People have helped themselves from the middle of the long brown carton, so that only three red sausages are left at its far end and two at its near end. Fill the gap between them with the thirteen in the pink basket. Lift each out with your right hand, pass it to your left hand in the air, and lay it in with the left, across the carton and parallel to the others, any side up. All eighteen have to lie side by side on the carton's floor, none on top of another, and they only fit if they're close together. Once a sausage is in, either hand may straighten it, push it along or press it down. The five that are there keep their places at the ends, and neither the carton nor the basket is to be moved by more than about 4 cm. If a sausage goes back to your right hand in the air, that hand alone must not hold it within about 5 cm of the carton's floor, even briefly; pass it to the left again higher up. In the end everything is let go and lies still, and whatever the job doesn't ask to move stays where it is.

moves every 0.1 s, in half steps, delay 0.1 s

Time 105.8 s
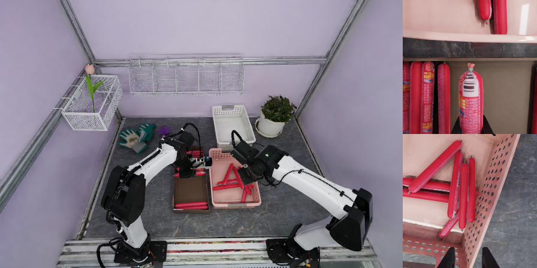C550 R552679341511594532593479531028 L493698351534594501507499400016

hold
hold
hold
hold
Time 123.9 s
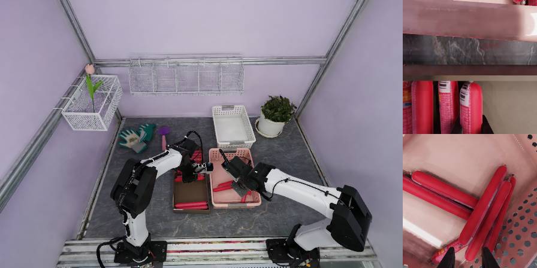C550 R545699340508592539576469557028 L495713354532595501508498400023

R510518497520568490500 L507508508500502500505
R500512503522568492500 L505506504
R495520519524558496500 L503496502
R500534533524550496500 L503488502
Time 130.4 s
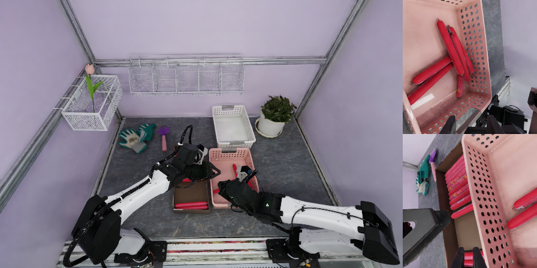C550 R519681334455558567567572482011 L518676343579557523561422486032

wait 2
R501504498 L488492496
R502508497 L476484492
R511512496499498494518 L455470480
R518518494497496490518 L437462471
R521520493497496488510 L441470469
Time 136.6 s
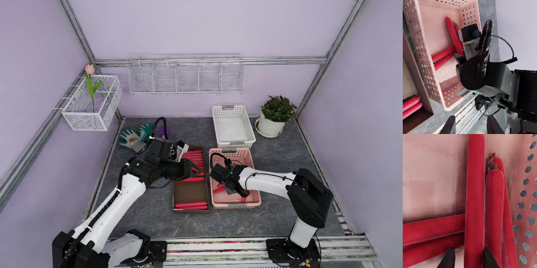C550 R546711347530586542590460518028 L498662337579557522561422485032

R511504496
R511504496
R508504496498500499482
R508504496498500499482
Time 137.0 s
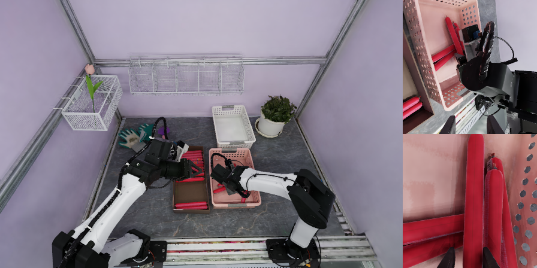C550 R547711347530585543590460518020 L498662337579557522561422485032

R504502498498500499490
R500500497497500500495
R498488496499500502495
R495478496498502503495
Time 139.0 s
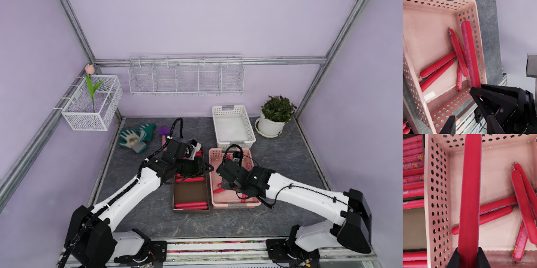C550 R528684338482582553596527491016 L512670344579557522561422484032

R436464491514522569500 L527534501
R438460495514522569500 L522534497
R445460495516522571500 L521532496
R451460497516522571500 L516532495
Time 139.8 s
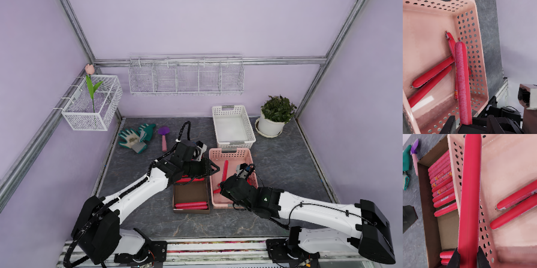C550 R522685335460566563575563481016 L517673345579556524560422484032

R478474498511506529500 L504528488495502504500
R477468500509506525500 L503526487495502504500
R476464504508504522500 L503526487495502504500
R478464506508504519500 L503524487495502504500
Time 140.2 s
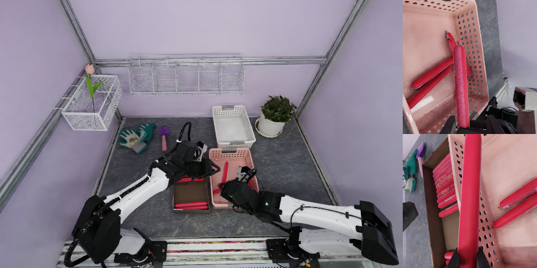C550 R521685334458563565572567481016 L517674345579556524560422484032

R481468505508502516500 L503522487495502504500
R482470504506502515500 L501520488
R483472502506502512500 L499512494
R486474502506502512500 L500506497
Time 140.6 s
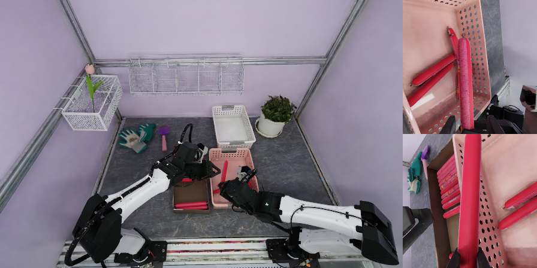C550 R520684334456561566570569482016 L518676344579557522561422485032

R490480503504502508500
R494484505502502507500
R496490502
R497494500
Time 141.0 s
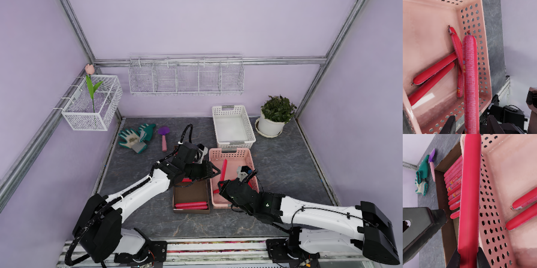C550 R520682334455559567567572482016 L518676344579558522561422486032

R497494500
R497496500
R497496500
R497496500
R497496500
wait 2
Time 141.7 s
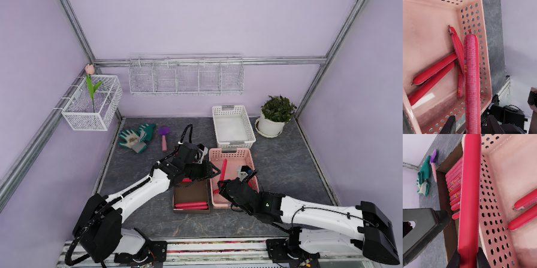C550 R519681335455558568566573482016 L518676344579558522561422486032

hold
hold
L515508504496500502500
L528518509493502502500
L541522512492504504500
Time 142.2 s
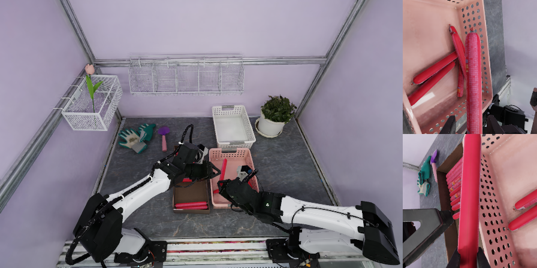C550 R519681335455558568566573482016 L519680343578560519563423488032

L548510520493504502500
R493494499 L536496518
R490492500 L519494512
R494498498 L505486509
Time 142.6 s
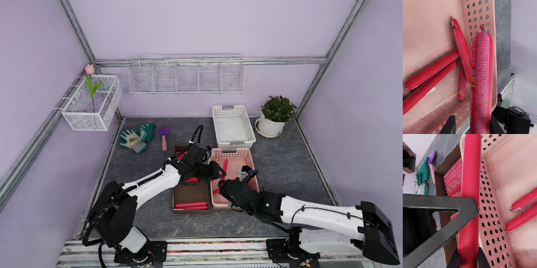C550 R520681335455558568566573482016 L524683344577562515564424489032

L503482510
L503482510
R501504498 L504482508
R501504498 L502484507502498497478
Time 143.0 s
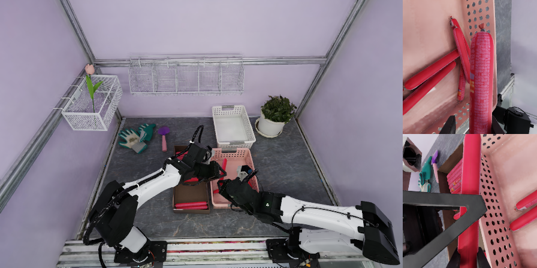C550 R519681335454558568566573482016 L525682345577562516563423489027

R503504500 L501490506501498498478
R503504500 L499496502500500500487
R503504500 L499498502500500500495
R503504500500500497514 L498498499500500500495
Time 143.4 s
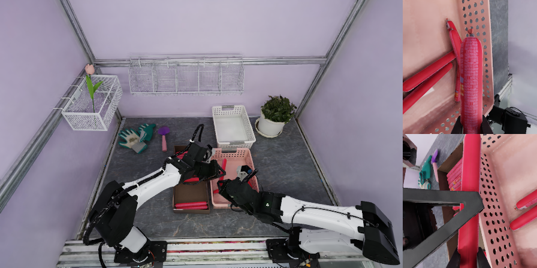C550 R519681335454558567566573482016 L525681345578561516563423489016

R503504500500500497513 L500500497500500500495
R506500495499498492509 L494506498503504502505
R510496490499496489500 L487512497506510505500
R526500477495492481500 L474518498514524511500
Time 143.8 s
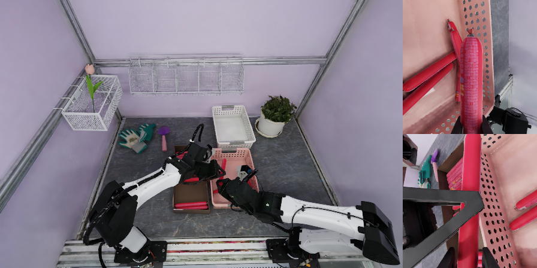C550 R519680334454559567568572483028 L524682345577562516564424487016

R543508465492488474500 L464524495521534516500
R558520464490484467500 L456522491524544518500
R565532469488484463500 L454520484525550520500
R553524491486482459500 L454516477525552520500
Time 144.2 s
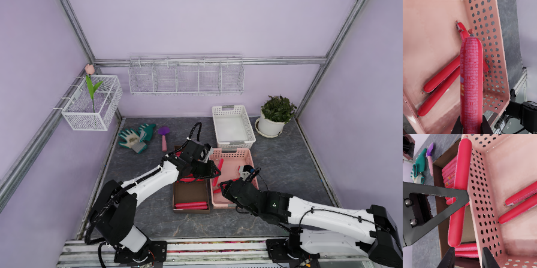C550 R525680330457566562577562488028 L518684347572568512568434468016

R541512506488482457500 L452516473524554521500
R539506515486482459500 L448518472524554521500
R542520508486480456500 L442520473521556522500
R557536501483480454500 L432528473521556522500
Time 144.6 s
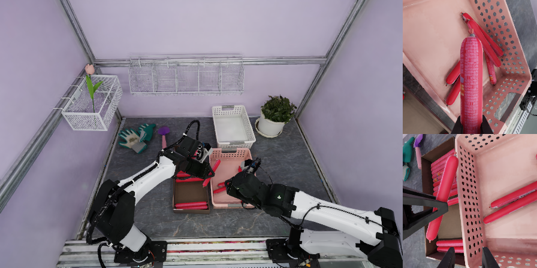C550 R529677333464574557587549492028 L510685346566575507565448445016

R563538501483480454500 L427536473521556522500
R570534504483480456500 L428540475521554522500
R573532507483480456500 L433542478521554522500
R569530506483478456500 L440542479520554523500
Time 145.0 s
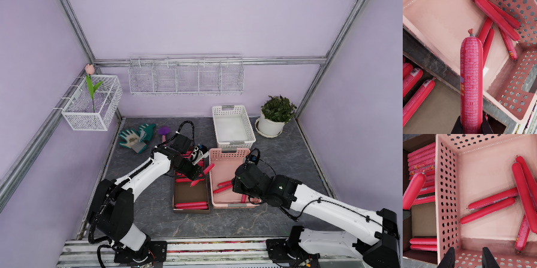C550 R538679335473581552594534496028 L501689345560580503556460427016

R563528504484478459500 L446542481520552523500
R544524496486482469500 L462530483515540517500
R539524495486484469500 L468524485515540517500
R536522495486486469500 L470522487515538517500
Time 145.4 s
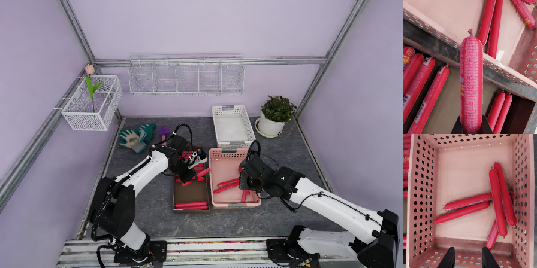C550 R544681337481586547598519504028 L494693345552586500543474414016

R534520499485490473500 L473520486511532516500
R534518499487490472500 L475518490512532514500
R534518499487490472500 L475516490511532516500
R531516499488490473500 L479516491512532514500
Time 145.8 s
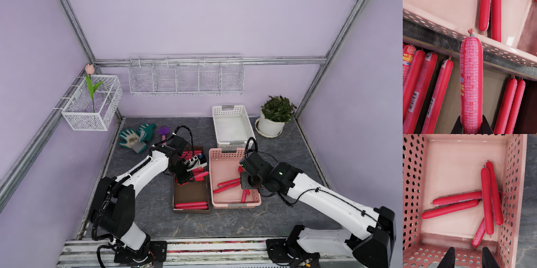C550 R547681338488590542599508511028 L491695344545589501531485406016

R534516499487490467500 L479516488512536517500
R536516500487490465500 L480516487515540519500
R530514503489492466500 L484514485514536518500
R529516505489494469500 L488512483511532516500
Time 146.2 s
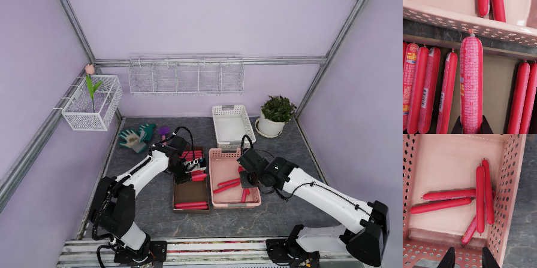C550 R548681339496592538598497518028 L488696345538593503518496402016

R527514501491498475500 L494508482504522511500
R527512498494502482500 L495506481501516506500
R525512497494504488500 L496504482496510502500
R522512497496504489500 L496504482494506501500
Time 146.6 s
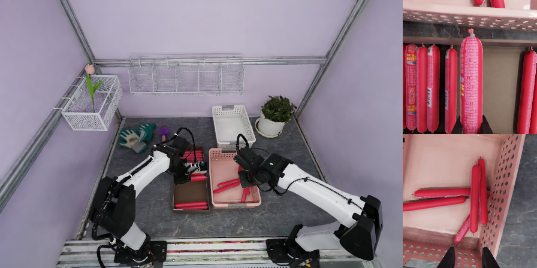C550 R549682339500593537597491521028 L488697345534594504510501400016

R520510498495504491500 L499504482494504501500
R520510498496506492500 L499504482494504501500
R517510498496506492500 L498504483494504501500
R511508499496504495500 L498502486
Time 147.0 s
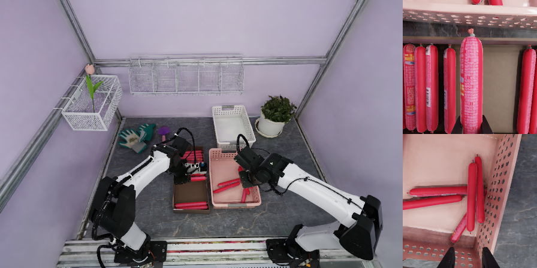C550 R551682339503593536597489520028 L487697344533594503509500400016

R507508498 L500502487
R504504498 L502502491
L502502494
L501502496
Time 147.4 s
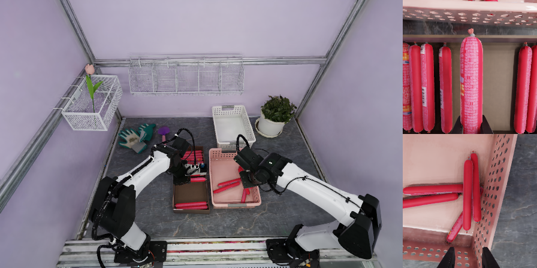C550 R552683339505594535597488520028 L487697343533594502508499400016

hold
hold
hold
hold
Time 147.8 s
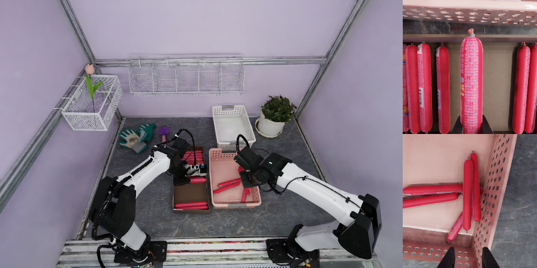C550 R552683339505594535597488519028 L487698343533594501507498400016

hold
R493512515498500499506 L501506511
R487522530496502499506 L504514521
R483540550491502498500 L502530530501500498500
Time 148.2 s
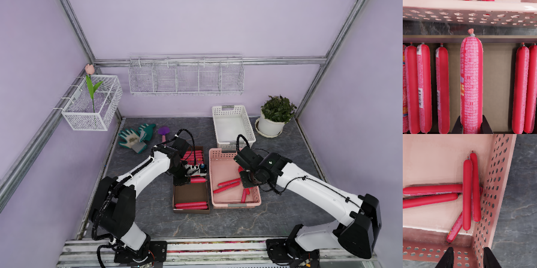C550 R552685340507594533597487518033 L487698343533594501507498400016

R478548567492500501500 L503546535
R473542568494498505500 L502552537500500497500
R469540569494494505500 L498558529
R466542573492494507500 L497560520
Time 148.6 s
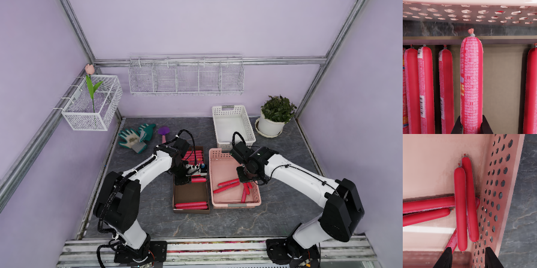C550 R552695350512596526598484514033 L488704346534594500506498400016

R469542572492494507500 L497558513
R476554563494494508500 L497552510
R479562552495492506500 L497544510
R480554542497492508500 L497534510
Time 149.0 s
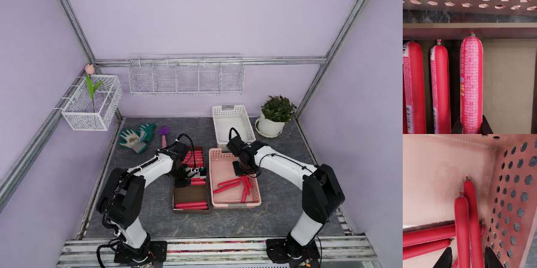C550 R551704359513597522598484514033 L487711345535594500506498400016

R483552528499492507500 L498526509
R489546517501492508500 L497520508
R491532505502492507500 L496516515
R494524498499492504500 L495514519
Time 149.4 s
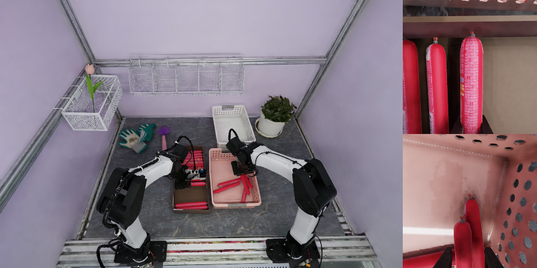C550 R551710361512597522598485514033 L487712345535594501506499400016

R490514500499492504500 L496512528
R490510500498494506500 L497510533
R490508497496494505500 L500506533
R491508495496494505500 L500504526
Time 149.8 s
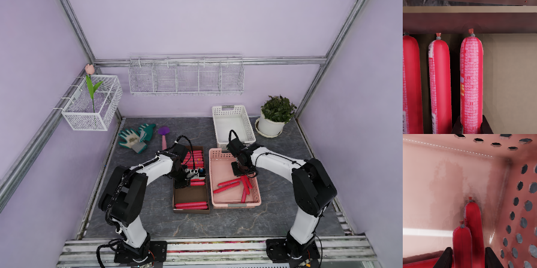C550 R551710362511597523598485515033 L486713347535594501506498400016

R492508494498494503500 L499506517
R492508494498494503500 L501506516
R494508495496494502477 L501506516500498500514
R494504498498496503477 L500506513500500500509
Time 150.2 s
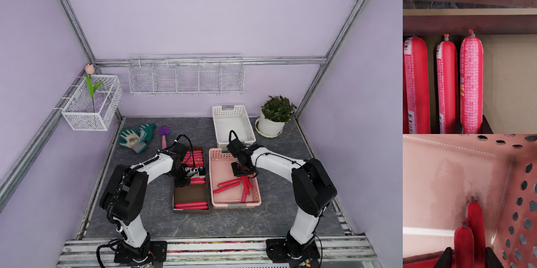C550 R551711362510597523598486516025 L487713349535594500506498400019

R496504499499498502486 L499502507500500500505
R499508494497498500494 L499502504
R501498496497500500494 L500492503
R500488497497500500494 L499482502
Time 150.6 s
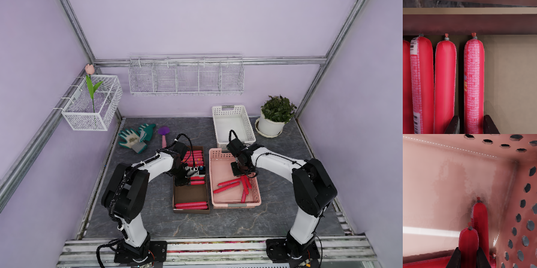C550 R550711362508597523598488517016 L487713350535594501506499400025

R498458493501506508504 L502462497497496498500
R497426490503512515500 L503448490494492495500
R493392489508518526500 L516438479487482487500
R486362495513526535500 L525430471479474481500
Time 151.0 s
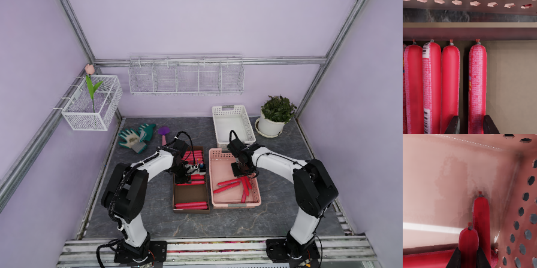C550 R550707359506598520598491516016 L488709350537593500508497400025

R477356500517530544500 L539424472474466475500
R476368499516530545500 L550422475469464471500
R468404495512530543500 L554424476467462471507
R461430498510530543500 L551424477465460470507
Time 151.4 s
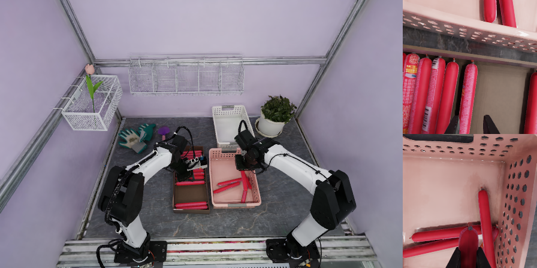C550 R547690359490596527599510504016 L493699350548587497523483404027

R445442505511530544500 L557418473465460470505
R435444512514532547500 L561412471466462469500
R444452510513524535500 L548426477476472476500
R449454506514520534500 L548424477479474478500
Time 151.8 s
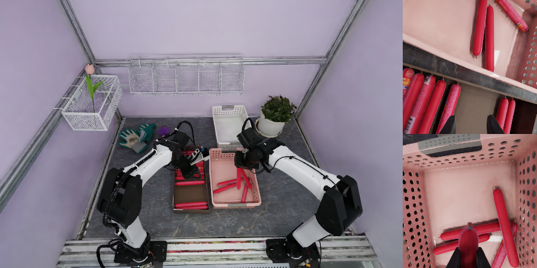C550 R540687359478592532596527490016 L501689348561579494537465414032

R458454505515520532500 L550420478479476481500
R459454504516522535500 L560410476479474481500
R465452506515516529500 L545426482485482483500
R459446511517518534500 L544434486482476481500
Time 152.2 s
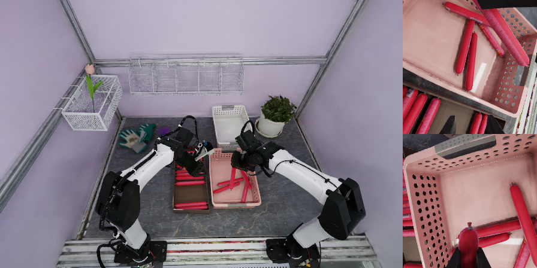C550 R537686358472589535592535484016 L509680346567574494542455421032

R455444513517522536500 L545446494479472478500
R460446509517518534500 L541454499482476481500
R460440512519522538500 L542456505483474476500
R461436515518524542500 L541458512482470474500
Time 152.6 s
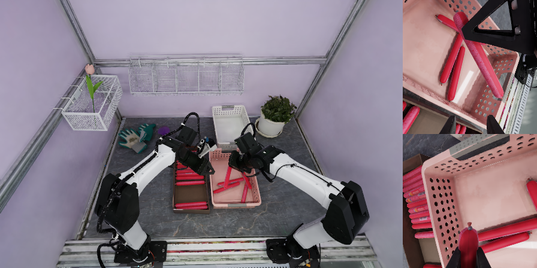C550 R532684359465584541585547477016 L514676347574567495548442434032

R466440514517520536500 L533466510487476477500
R474452508517520536500 L521482499487476477500
R480462500519518535500 L513490493487478477500
R485468493517518534500 L509496489489478479500
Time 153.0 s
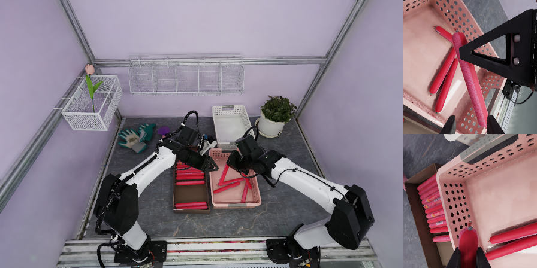C550 R531684358460579546578556472016 L516676347579561498550433445032

R483458502517514531500 L510486497495482481500
R483452509519514528500 L511484499498486483500
R483454509519512525500 L510484497501490486500
R484458505517510524500 L506490492501490488500
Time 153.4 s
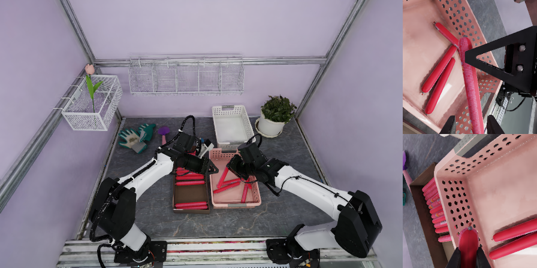C550 R530685356456575549571563469016 L516678347583556501550427454032

R486460505517510521500 L503494490501492488500
R488458509516510518500 L505490491503494490500
R489454511516508515500 L506486495505496491500
R489452514515506514500 L507482498508498493500
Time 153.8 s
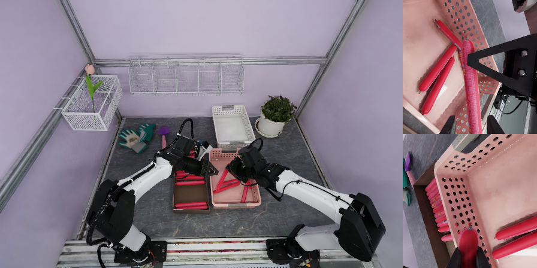C550 R530686355454573551569565468016 L516679346584555502550425457032

R492454514516506512500 L505482496508500493500
R493456512514506511500 L504484495506500495500
R493456512514506511500 L503484492506500495500
R494462511511504509500 L502486494505500496500
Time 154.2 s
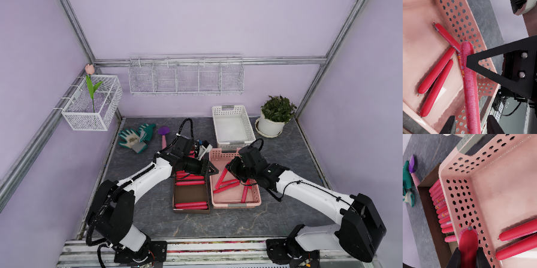C550 R529683356453570554566568469016 L516678346585553504549425456032

R495474509508502506500 L504492495
R496488505
R498492503
R499494502 L499504502
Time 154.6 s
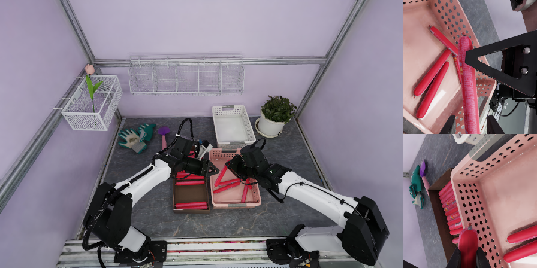C550 R529680356452567556564571471016 L517677345585552504548425455032

R499496502 L499504502
R497496500
R497496500
R499496502
R499496502
R499496502
R499496502
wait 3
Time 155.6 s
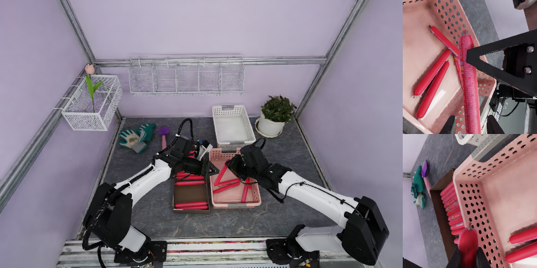C550 R529680357452567557564571471016 L517677345585552504548425455032

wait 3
L505504504493496502500
L509506505486494502500
L525514504480496502500
L538516504480500502500
L546516503486504502500
L543514500489504501500
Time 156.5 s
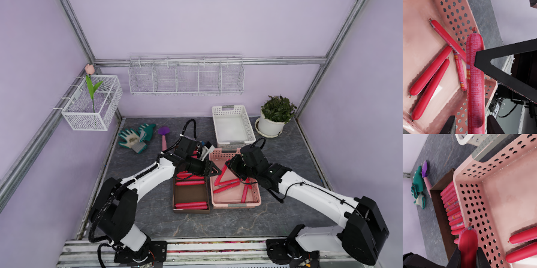C550 R529680357452567557564571471016 L521681345584554500550422462032

L529506502494502501500
L518496506
L510488510
L508486509
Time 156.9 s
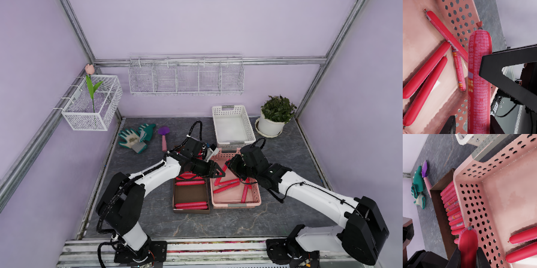C550 R529680357452567557564571471016 L524683345583555497550421464032

L508490509
L507490508
L508492506501500498478
L506494505501500498478
